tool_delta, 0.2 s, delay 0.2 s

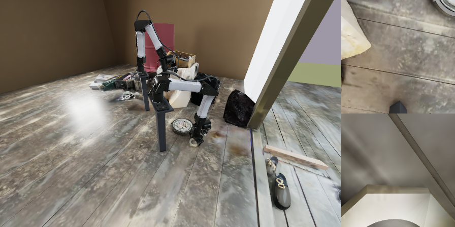R 210 775 681, -1 100 0, 47 0 -88, 88. L -29 390 1120, 20 98 -5, -26 0 -97, 40. Camera 789, 0 58 82, 100 0 0

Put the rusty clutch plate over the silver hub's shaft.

R508493461500500499460 L500500500500500500501
